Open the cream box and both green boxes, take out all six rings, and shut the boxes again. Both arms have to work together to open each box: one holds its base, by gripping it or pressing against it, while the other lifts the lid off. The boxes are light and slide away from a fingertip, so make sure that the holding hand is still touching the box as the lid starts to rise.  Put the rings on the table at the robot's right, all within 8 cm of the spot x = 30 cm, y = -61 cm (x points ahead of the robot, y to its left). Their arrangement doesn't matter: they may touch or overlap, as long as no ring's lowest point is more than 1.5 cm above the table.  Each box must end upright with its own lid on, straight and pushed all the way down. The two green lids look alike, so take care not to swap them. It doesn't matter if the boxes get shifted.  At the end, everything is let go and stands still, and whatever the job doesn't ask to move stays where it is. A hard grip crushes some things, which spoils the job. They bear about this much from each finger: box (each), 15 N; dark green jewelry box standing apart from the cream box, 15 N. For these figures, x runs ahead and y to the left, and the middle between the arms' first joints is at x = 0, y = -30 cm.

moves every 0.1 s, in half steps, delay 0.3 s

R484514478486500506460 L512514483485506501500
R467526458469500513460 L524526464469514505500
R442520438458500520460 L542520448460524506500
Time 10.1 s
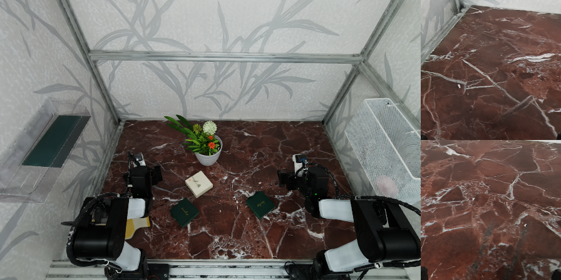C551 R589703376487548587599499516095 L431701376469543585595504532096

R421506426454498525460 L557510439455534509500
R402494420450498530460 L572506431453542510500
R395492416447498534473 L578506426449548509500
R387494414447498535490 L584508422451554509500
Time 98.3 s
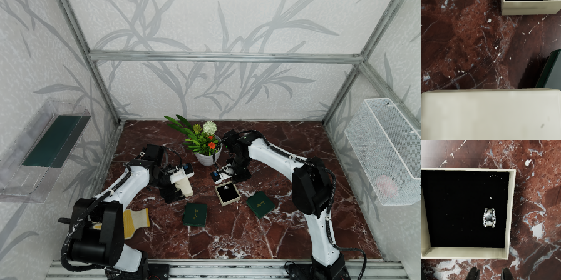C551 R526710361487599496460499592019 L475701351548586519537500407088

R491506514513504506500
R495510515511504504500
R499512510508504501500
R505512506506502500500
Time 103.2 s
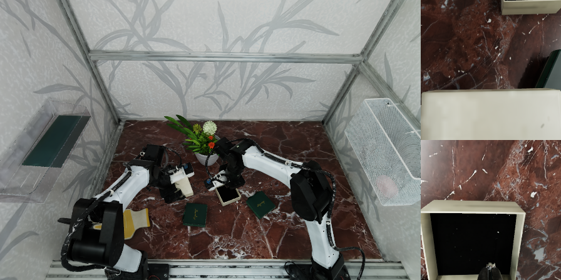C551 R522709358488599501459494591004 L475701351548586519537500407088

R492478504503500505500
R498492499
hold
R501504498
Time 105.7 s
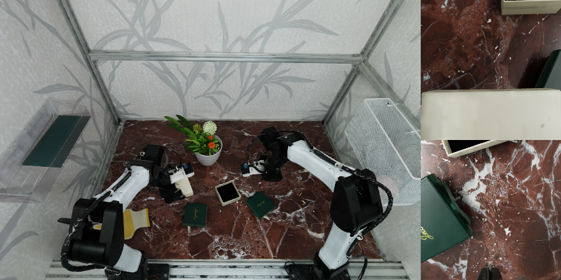C551 R562697361487599506498494600004 L475701351548586519537500407088

R618530519509546497500
R603546518509542497500
R595554520509540497500
R577554516509532497500
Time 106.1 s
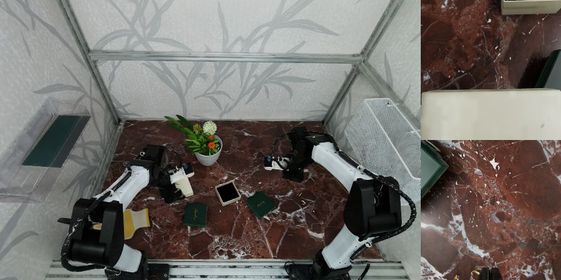C551 R584699363489599511526492596004 L475701351548586519537500407088

R560554515507526498500
R540556513505516497500
R527560515505510497500
R515566500497504497500
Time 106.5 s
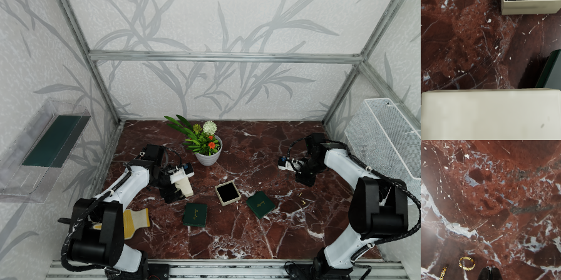C551 R597706363492598515544490589004 L475701351548586519537500407088

R508564488492502498500
R507548490492502498500
R507532492495502496500
R508522496
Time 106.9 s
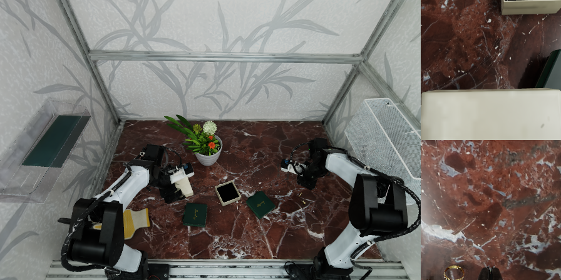C551 R599713364492598516548490587004 L475701351548586519537500407088

R508520494
R507520492
R507520492
R507518492
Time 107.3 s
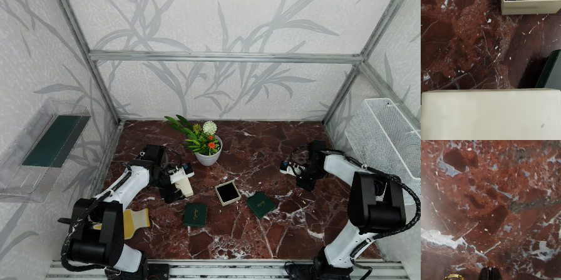C551 R599715364492598516548490587004 L475701351548586519537500407088

R506512495
R503506499
hold
hold
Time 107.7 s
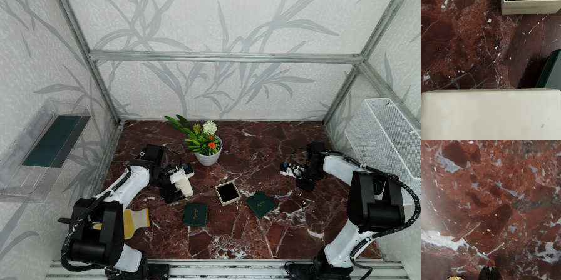C551 R600717363493599514548491587004 L475701351548586519537500407088

hold
hold
R501500498499500502514
R501500498499500502512
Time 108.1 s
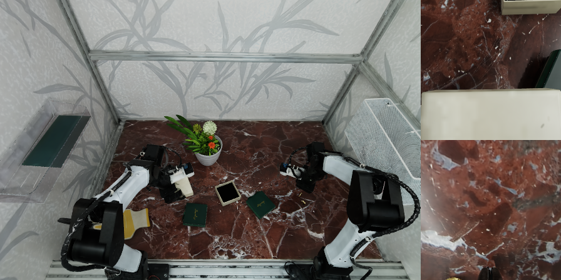C551 R600717363494599514548491587004 L475701351548586519537500407088

R500500500500500500506
hold
hold
hold
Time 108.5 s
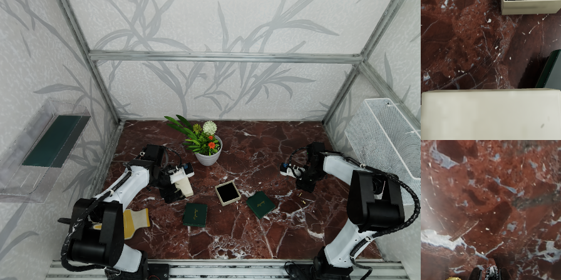C551 R601717363494599514549491587016 L475701351548586519537500407088

R497482489496500501500
R496462480491500501500
R482440484495508503500
R468420496501518503500
R435418500511530506500
R406426499515538507500
R383444490514542509500
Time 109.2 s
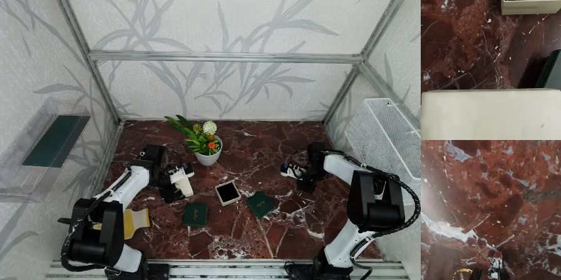C551 R599714360494599510552495586015 L475701351548586519537500407088

R378462482512546508500
R376476475512548510500
R377480478512550510500
R375478483515552513500
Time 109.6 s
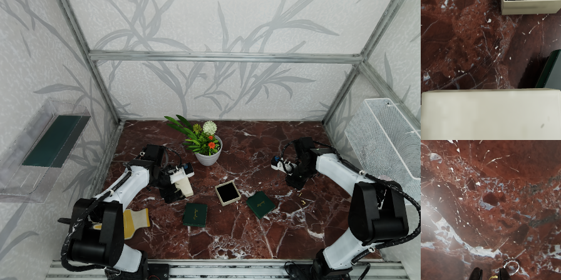C551 R581706359492598516563492578015 L475701351548586519537500407088

R374476487517552514500
R373478489516552516500
R373480491516552516500
R368486498515552518500
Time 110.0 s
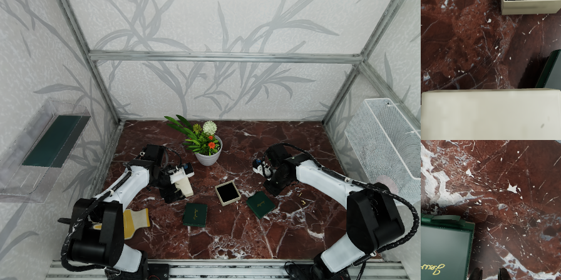C551 R559706352492598519575494566015 L475701351548586519537500407088

R365488501515550518500
R377490503515544518500
R390490503515540518500
R415488504513526512500
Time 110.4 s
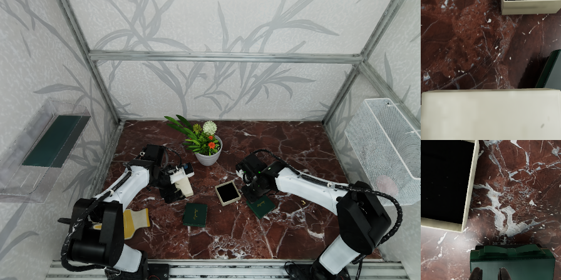C551 R539707347492597523586496551015 L475701351548586519537500407088

R429488507512514510500
R454484513512506508500
R472482516511504506500
R482480517511504506500
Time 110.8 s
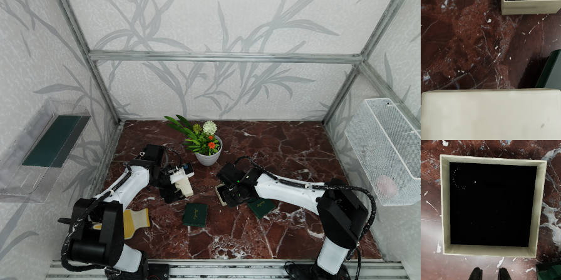C551 R525709344491596525592498540015 L475701351548586519537500407088

R484480518511502506500
R484480518511502506500
R484480518511502504500
R485480514510500503500
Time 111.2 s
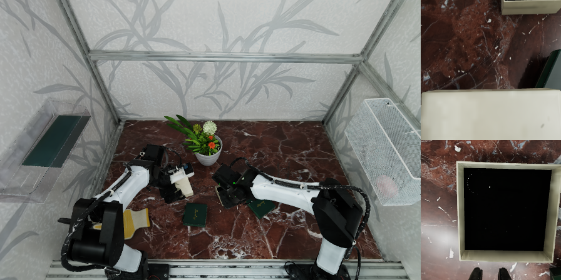C551 R523710344490596526592499539015 L475701351548586519537500407088

R488484511507500504500
R494494505
hold
hold
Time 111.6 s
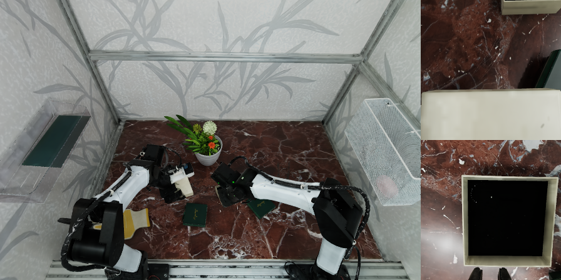C551 R521708346489595530592499538015 L475701351548586519537500407088

hold
hold
R493506517501498503500
R482512536503496503500
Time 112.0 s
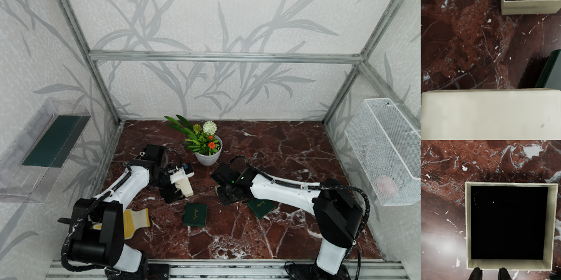C551 R521707346488594531592499538015 L475701351548586519537500407088

R472520554503498505500
R469528566
R474532563501498504500
R476532555
R485534535497496501500
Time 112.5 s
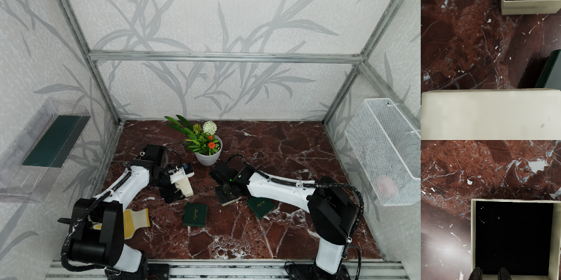C551 R517709352487594533592499538015 L475701351548586519537500407088

R491536520494498498500
R499534508493498496500
R501530504493498496500
R501520504494498498500
